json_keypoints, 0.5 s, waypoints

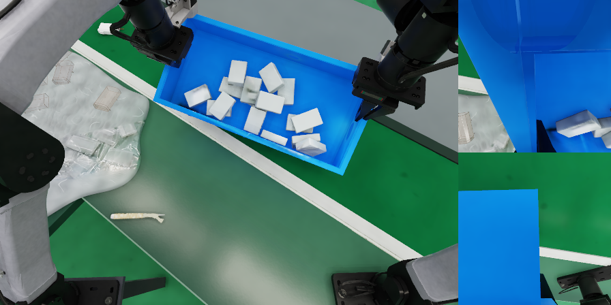R 302 -259 170, -8 7 -99, -44 -90 -2, 4. L 452 98 159, 26 -11 -96, -45 -90 -2, 4. Camera 50 -3 557, 42 -2 -91, -3 -100 1
{"right": {"points": [312.2, -267.7, 288.9, 307.3, -248.5, 169.9, 296.6, -270.4, 169.3]}, "left": {"points": [420.4, 111.1, 274.0, 446.2, 87.1, 158.6, 457.0, 108.9, 159.1]}}

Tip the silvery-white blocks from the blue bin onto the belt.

{"right": {"points": [328.5, -267.7, 306.5, 362.4, -275.9, 191.3, 352.0, -293.0, 191.2]}, "left": {"points": [481.6, 93.7, 260.9, 540.5, 46.9, 166.9, 550.8, 64.1, 167.0]}}
